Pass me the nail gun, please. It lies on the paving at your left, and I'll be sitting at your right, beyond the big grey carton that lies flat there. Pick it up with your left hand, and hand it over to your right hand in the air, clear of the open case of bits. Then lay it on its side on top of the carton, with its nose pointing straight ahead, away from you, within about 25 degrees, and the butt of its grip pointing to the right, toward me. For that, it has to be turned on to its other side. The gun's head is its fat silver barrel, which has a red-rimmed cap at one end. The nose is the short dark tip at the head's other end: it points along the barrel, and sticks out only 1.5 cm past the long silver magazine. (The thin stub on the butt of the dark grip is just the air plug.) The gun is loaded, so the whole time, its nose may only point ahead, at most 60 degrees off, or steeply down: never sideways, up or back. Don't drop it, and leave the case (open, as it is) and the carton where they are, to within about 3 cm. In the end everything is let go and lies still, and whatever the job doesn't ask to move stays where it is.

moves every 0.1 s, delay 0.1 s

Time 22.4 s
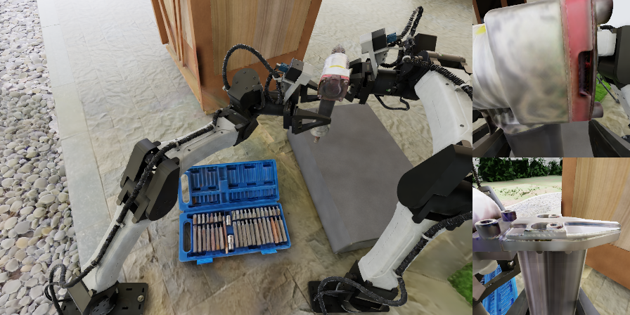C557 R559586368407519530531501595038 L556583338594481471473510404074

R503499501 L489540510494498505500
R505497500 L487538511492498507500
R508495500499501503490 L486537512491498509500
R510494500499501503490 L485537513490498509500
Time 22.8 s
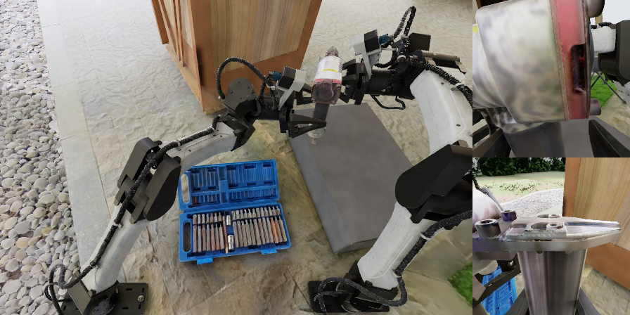C557 R556587368407522529530499595038 L555585338594477474477514404074

R512493501500502504490 L485537515490498510500
R514492502500502504490 L484538517490497509500
R516492503501503504490 L482538519490497510500
R517490503501503504490 L481538520491496510500
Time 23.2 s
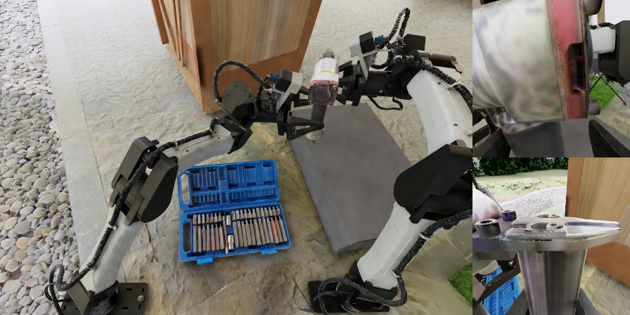C557 R555588367407524528529501596038 L553586338594476476479512403074

R518490503502503505490 L483537520491497510500
R519489503502503505490 L484537520491498510500
R520488504502504505490 L485537520491499509500
R520487504503504505490 L485535520492499509500
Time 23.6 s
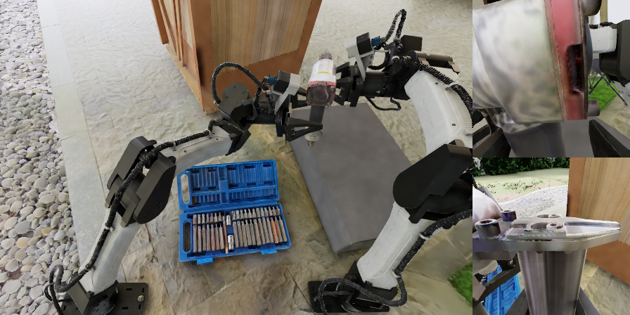C557 R554589367407524527528502596038 L552586338595476478480512403074

R521487504503503505490 L485536520492499509500
R521485503504503504490 L485534519492499509500
R521483503505503504490 L485534519492499509500
R521483504505503504490 L485534519492499509500
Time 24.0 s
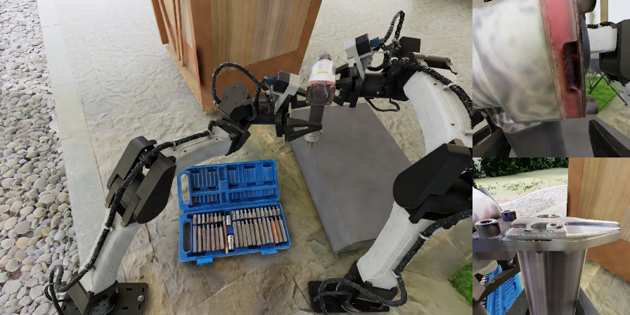C557 R554590367407524527528504596038 L552586338595477478480511403074

R521479504506503504490 L485536519492499509500
R520474504506503504490 L485538519492499509500
R520469504505503504490 L485541520492499509500
R520467504505503505490 L486545520491499510500
R521469503504503506490 L486548519490500511500
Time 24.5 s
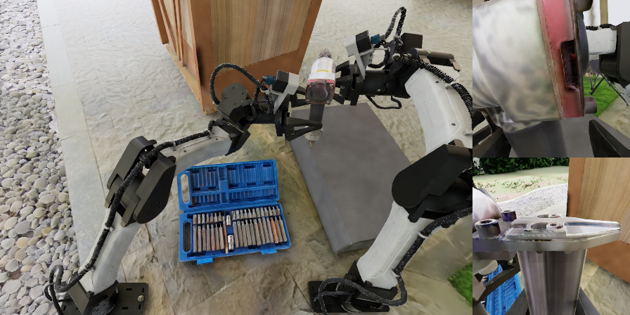C557 R553588367407526527528503596038 L552585338594475479482513403074

R522470502503503507490 L488553518489501512500
R522470503503503507490 L488556519489501513500
R523468503504503507490 L489559519488501514500
R523470502504504508490 L490561518487502515500
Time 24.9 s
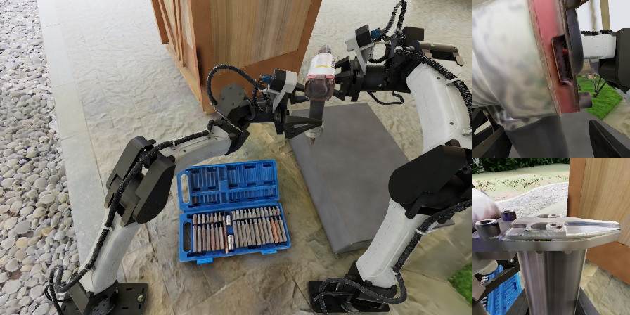C557 R554586368408527527529502596038 L550583339594471481485518403075

R517469499503502508490 L499567512483504518500
R503469493502498510490 L510579511477506521500
R492465489503495512490 L517595516472507525500
R487463485503493513490 L521606521468507528500
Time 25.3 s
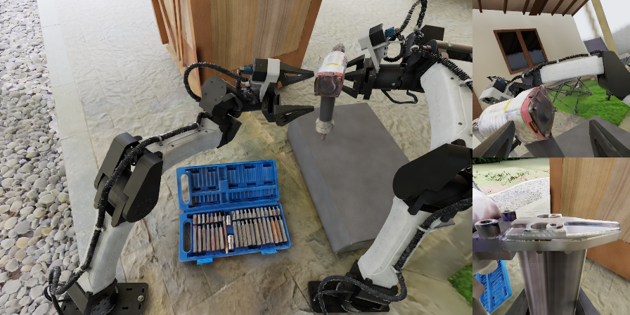C557 R563588372412531536538500593038 L542572338591464479492535407075

R487461484503493513490 L522608523467507529500
R487461484503493513490 L523608524466506529500
R487461484504493513490 L522604525466505528500
R487462485504493513490 L522596525468504526500
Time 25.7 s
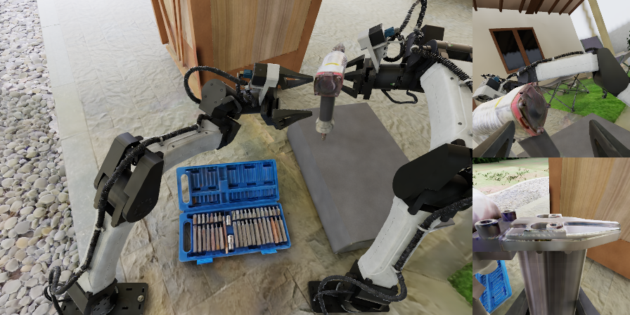C557 R563587372412531536538500592038 L543575337591467477489534407075

R487464485504492513490 L520584524471503523500
R489465485505492512490 L517568521474502520500
R491467486505493511490 L513550517479500516500
R493479488501494511490 L509531512485500511500
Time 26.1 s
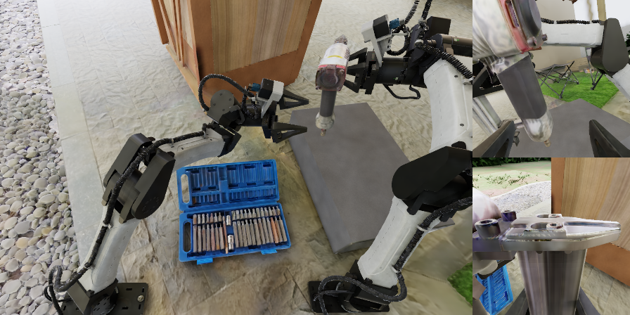C557 R562581371411528536537498593038 L546592340595476478482517403075

R495491492498495508490 L506518508490499508500
R497495494499496506490 L505515507491499507500
R497495494499497506490 L505515507492499507500
R498499496499497505490 L504514508492499506500
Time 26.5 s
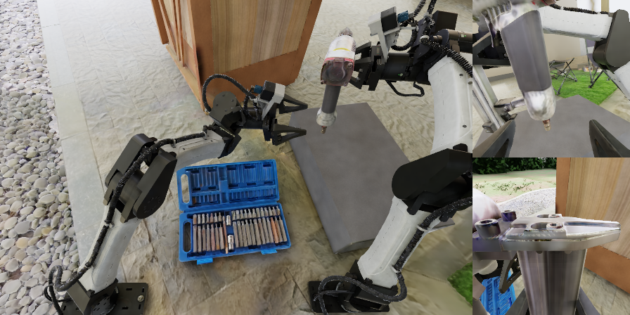C557 R561577370409524534535499594038 L547595341595478479481512403075

R498501497499497505490 L504513507492499506500
R498499497500497504490 L504512507493499506500
R498499497501497504490 L504510506494499505500
R498498497501497504490 L503508505495499504500
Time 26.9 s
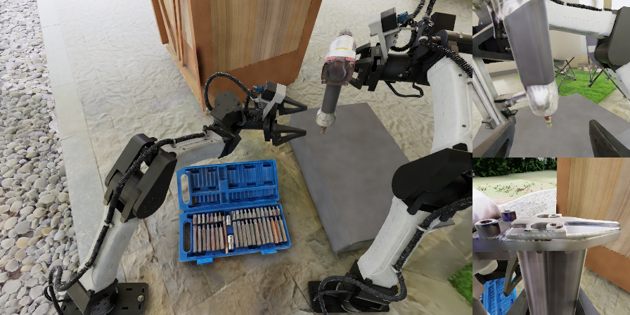C557 R560578370409523534535500594038 L547597342596480480481508402075

R498498497501497504490 L502504503497499502500
R498496497502498503490 L501501502
R498495497501498503490
R498494497501498503490
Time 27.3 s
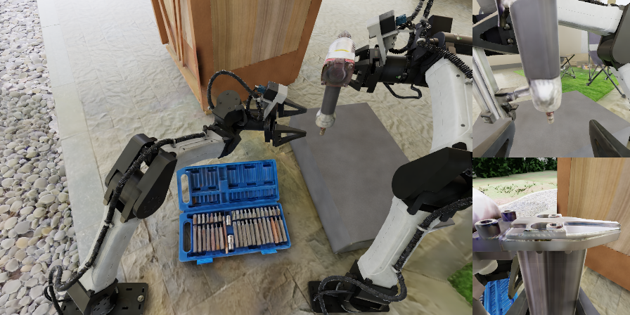C557 R560579370408523533534502594038 L548599342597483480481503402075

R498489496503498503490 L500498501
R499489497504498503490 L500498501
R498489497503498503490 L500498501
R498490496503498503490 L499498501
R498490496503498503490 L500498501
R498490496503498503490
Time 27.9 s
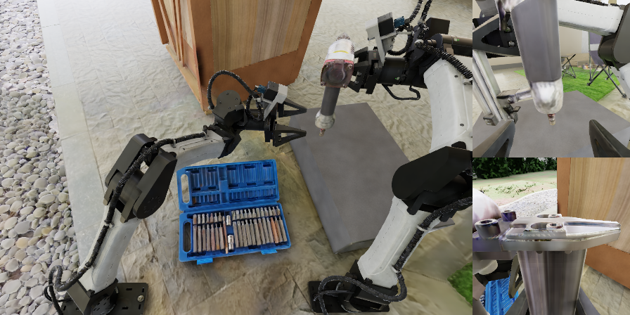C557 R560580370408523533534503594038 L548599343597483481481503402075

R498490496502498503490
R498491496502498503490
R498491496502498503490
R498491496501498503490
R498491496501498503490
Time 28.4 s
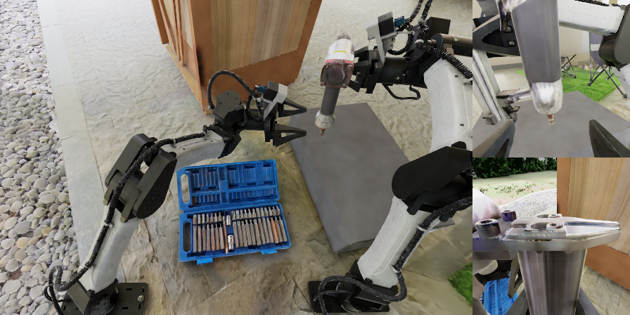C557 R560580370408523533534502594038 L548599343597483481482503402075

R498492496501498503490
R498497497500498503490
R498499497499498503490
R498499497499498503490
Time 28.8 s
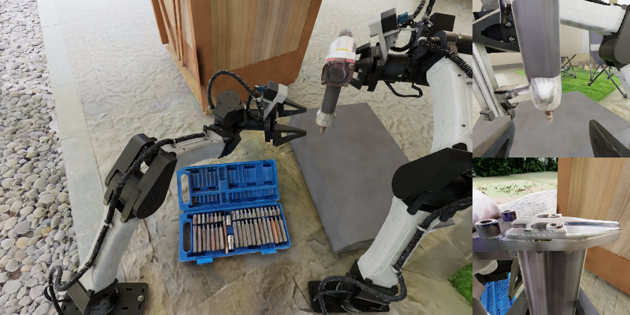C557 R560578370408522533534499594038 L548599343597483481482503402075

R501501493499501497490 L495498502500498500500
R504503488500503491490 L490497504499495501500
R508507482500506483490 L484497507497492501500
R513508477502508477490 L477492509495488502500
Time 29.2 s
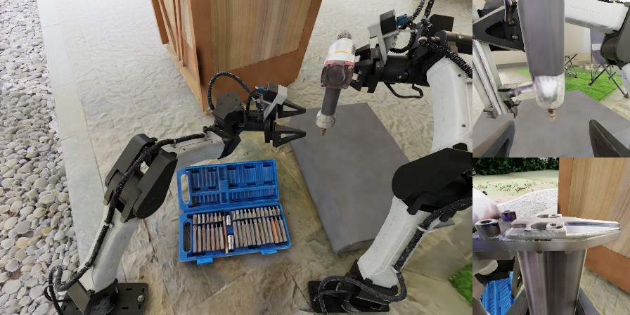C557 R560579369409525533534498594038 L548602343597484483483501401075

R517510472502508473490 L469477510496485501500
R520514469501508471490 L465464509498483500500
R525524472498507471490 L464460508499483500500
R530536478495507470490 L464468507498482501500
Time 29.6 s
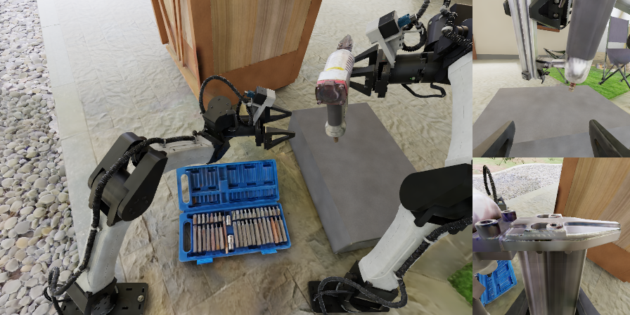C557 R563577360419543540537484591038 L541604347599487498497493400075

R534544485494506469490 L466478507496483502500
R537549488493506468490 L467485507494483503500
R540549490493505467490 L470485506495485503500
R542546489494504466490 L472485504496487503500
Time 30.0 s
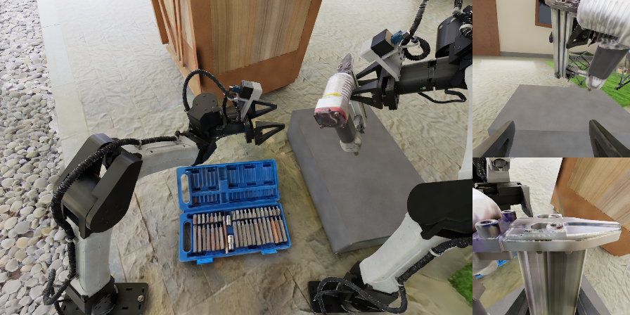C557 R569584354434563542535477591038 L532601350598490515514489402075

R544543490494502466490 L479483501499491501500
R546543489493501465490 L486484498500495500500
R548547491492499465490 L491485497
R550551492490497465490 L492485495
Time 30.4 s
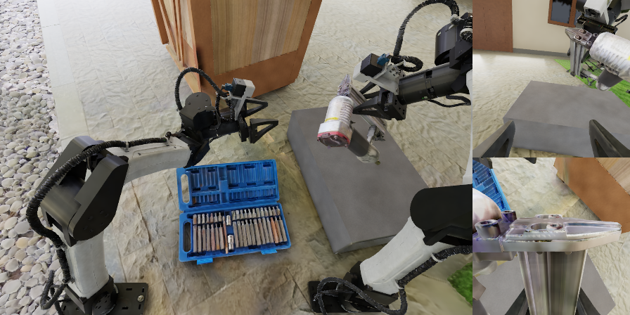C557 R577592350453579540529471591038 L528601352597492524523487404075

R551554493487495465490 L492485494
R552554495486494464490 L493485494
R552557495483492465490 L493485495
R551560496481492467490 L495487496
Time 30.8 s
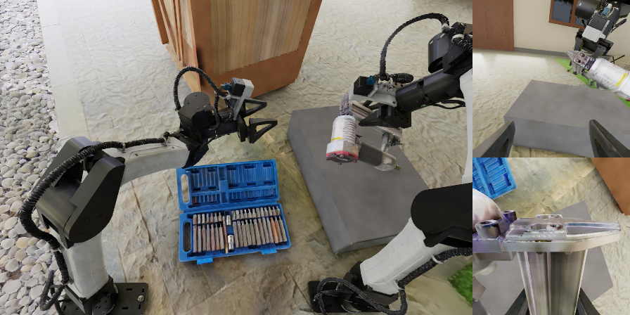C557 R585601348470589533518471594038 L527599351597492525523486404075

R546557497481493471490 L497494498
R543557497480493473490 L500502499
R541553496480493475490 L501505500
R539549496481493476490 L501504500
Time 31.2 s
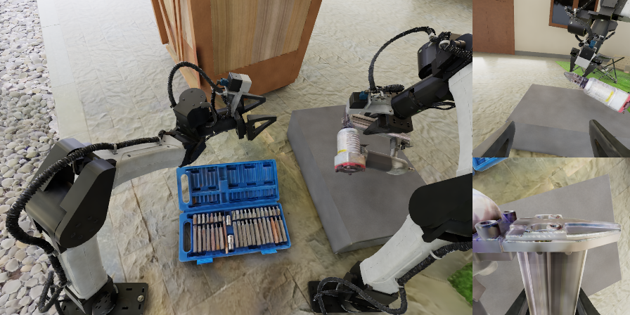C557 R591608347482595525510476597038 L526596351596491525524488404075

R537547494481493477490 L501503500
R535544493482493478490 L501503499
R532542492482494480490 L501503499
R530541492482494481490 L501502499
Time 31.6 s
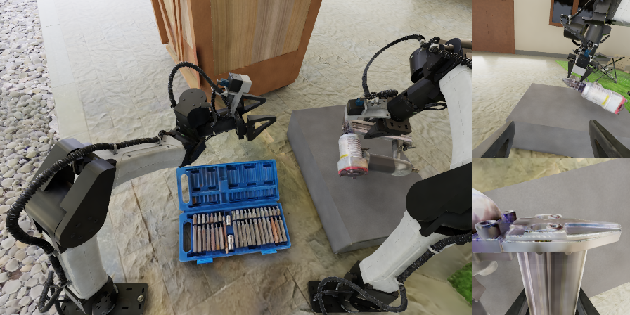C557 R594613348487597520507481598038 L526596351596491525524487404075

R528542492482495482490
R528542492482495483490
R528540491483495483490
R528537491484495483490
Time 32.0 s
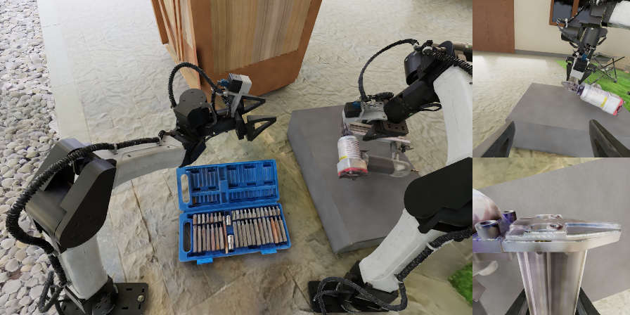C557 R595616348487598516506484599038 L526596351596491525524487404075

R528534490484495483490
R528533490485495483490
R528533490485495483490
R527529489486495483490
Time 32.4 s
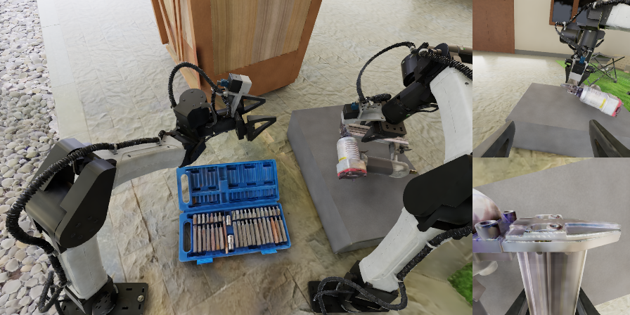C557 R595618348488598514505487599038 L526596351596491525524487404075

R525519490489496484490
R523508491493498485490
R520501490495499487490
R517499489495500489490
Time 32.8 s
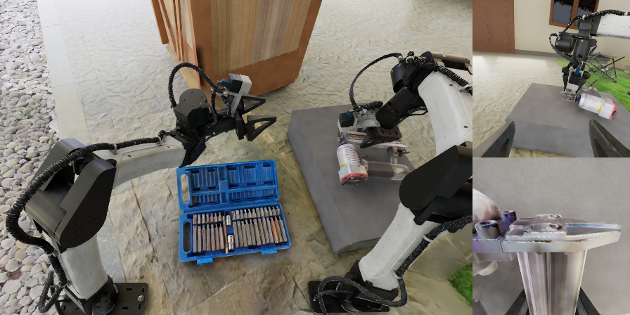C557 R598625348492599507500493600038 L526596351596491525524487404075

R514499489495501491490
R511499489495501493490
R508499490496501494490
R506498490496501496490
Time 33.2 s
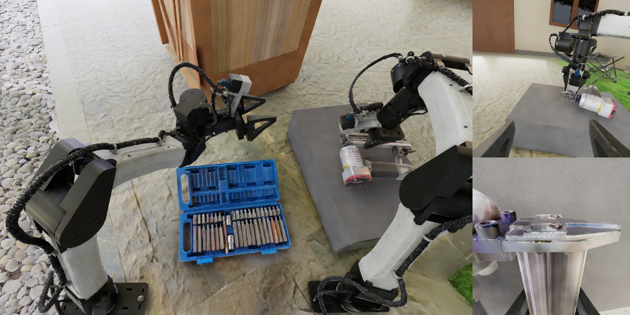C557 R601625348498600505500495600038 L526596351596491525524487404075

R503498491496501498490
R501498492497500499490
R499498492497500500490
R499498492497500500490
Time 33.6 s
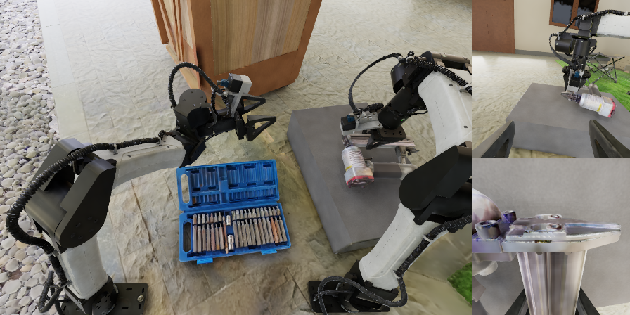C557 R602625347502600505500495600038 L526596351596491525524487404075

R498498492497500501490
R498501492497500501490
R498504492497500501490
R498506492497500501490
R498509492496500501490
R498509494496500501490
R499508496497500501490
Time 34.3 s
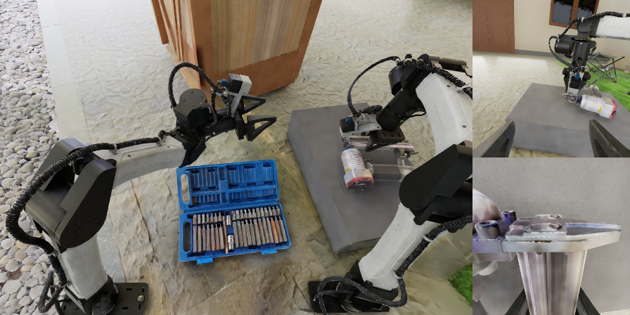C557 R602627346501600502500498600038 L526596351596491525524487404075

R499510496497500501490
R499513496496500501490
R499514496496500501490
R499514498
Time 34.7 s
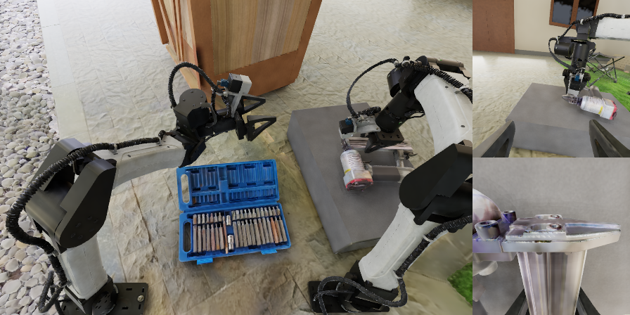C557 R602628346501600501500499600038 L526596351596491525524487404075

R499515499
R500515500
R500515502
R501514504
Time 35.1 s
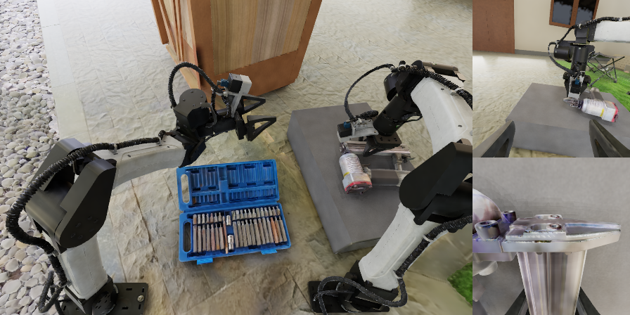C557 R601631344500600497500503600038 L526596351596491525524487404075

R501513506
R501512508504500499490
R502512510505500499490
R502511511505500499490
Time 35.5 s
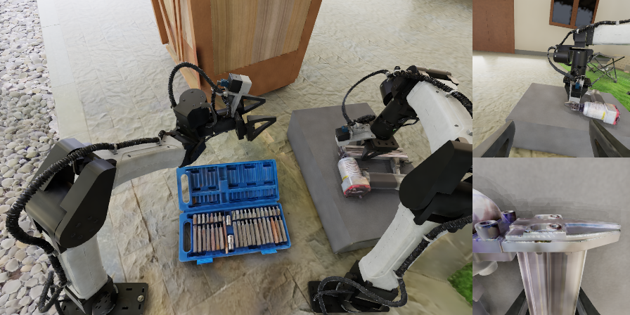C557 R601634342500600494499506600038 L526596351596491525524487404075

R501511511506501500490
R501514511506501501490
R501515511506500501490
R502518511505500501490
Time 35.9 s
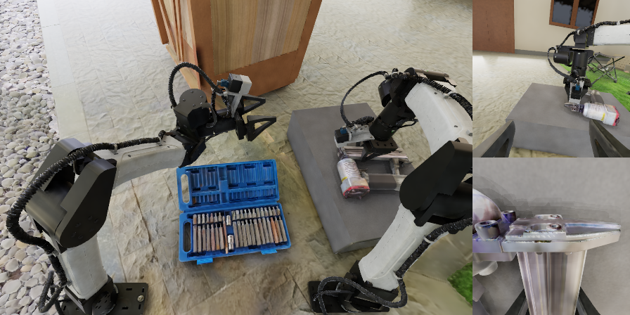C557 R601635342501600495499505600038 L526597351596491525524487404075

R501521511504500501490
R501523511504501501490
R502526511503501501490
R500500500500500500490
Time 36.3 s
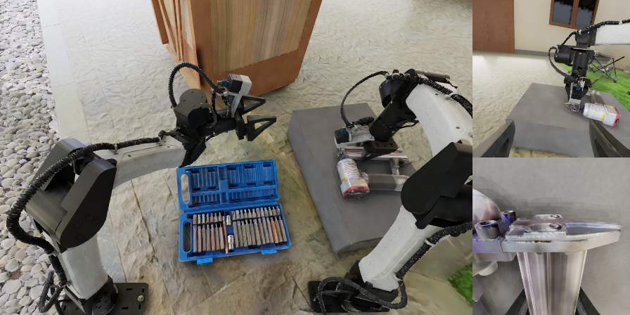C557 R601635342502600497499503600038 L526597351596492525524487404074

hold
hold
hold
hold
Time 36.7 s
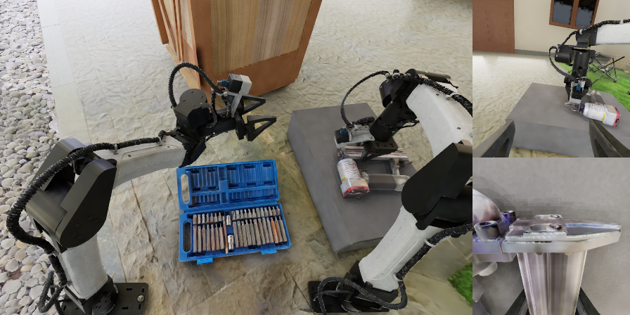C557 R601634342502600497499503600038 L526597351596491525524487404074

R500502501500500500533
R500501500500500500533
R501500501500500500528
R502501513505500499500
R503492515507500499500
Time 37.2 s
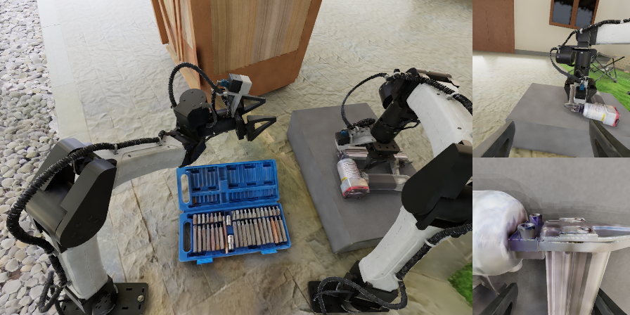C557 R600633338501600491499509600069 L526597351596491525524487404074

R503485515507500499500
R503470515513500498500
R502460512518500497500
R501455506520500496500
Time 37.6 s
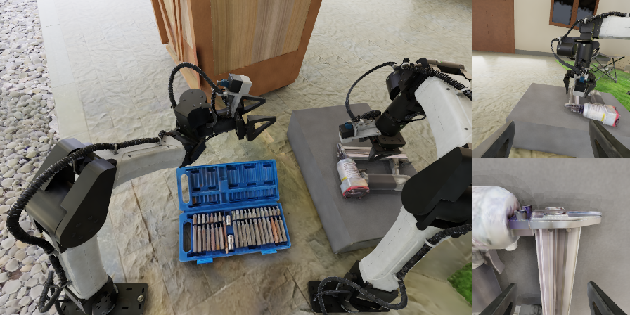C557 R601626342503600499499501600069 L526597351596491525524487404074

R501449505523500496500
R502465509518500497500
R502484514512500498500
R503500518507500499500
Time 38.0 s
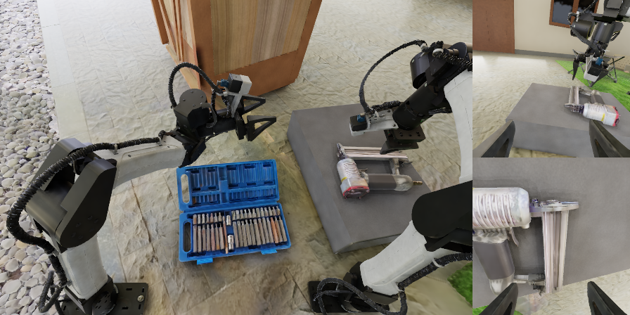C557 R600611339506599515499485599069 L526597351596491525524487404074

R504505519506500499500
R504505519506500499500
R504505519506500499500
R504505519506500499500
R504505519506500499500
R504505519506500499500
R504505518505500499500
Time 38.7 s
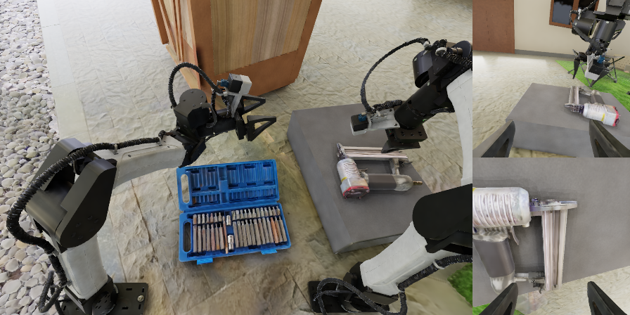C557 R600611339507599516499484599069 L526597351596491525524487404074

R503504516505500500500
R502503513504500500500
R501501509
R500500505
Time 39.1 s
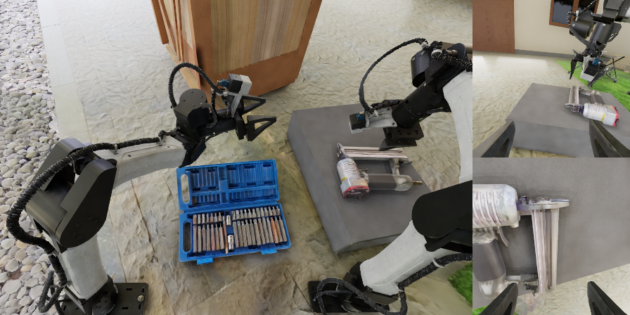C557 R601612342507598519499481598069 L526597351596491525524487404074

hold
hold
hold
hold
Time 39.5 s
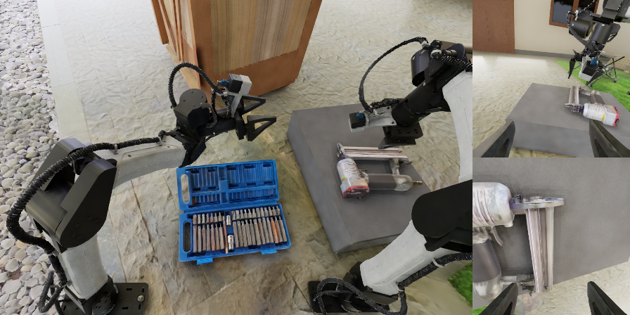C557 R602612343508598520499480598069 L526597351596491525524487404074

hold
hold
hold
hold
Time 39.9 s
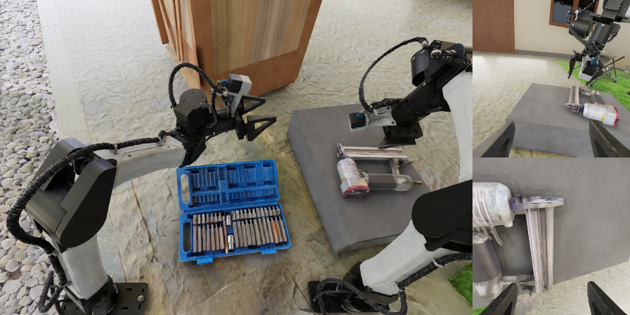C557 R602612343508598520499480598069 L526597351596491525524487404074

hold
hold
hold
hold
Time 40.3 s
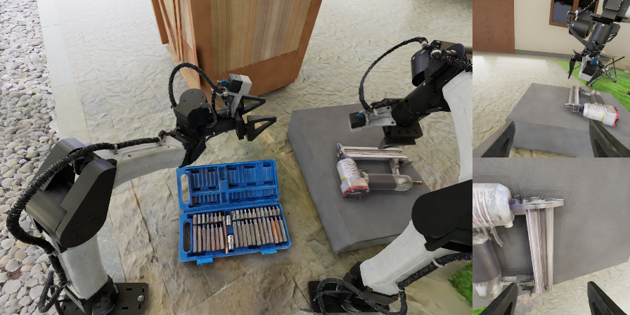C557 R601612343507598520499480598069 L526597351596491525524487404074

hold
hold
